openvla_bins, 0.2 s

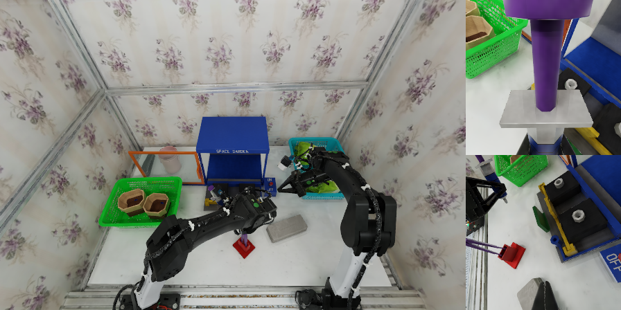R 191 135 784, -80 41 44, 31 -34 89, 0. L -41 192 765, -51 -10 85, 72 -59 36, 22. Camera 860, -3 -66 -75

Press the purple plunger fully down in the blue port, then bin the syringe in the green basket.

128 128 128 127 128 128 0 148 126 137 142 128 139 31
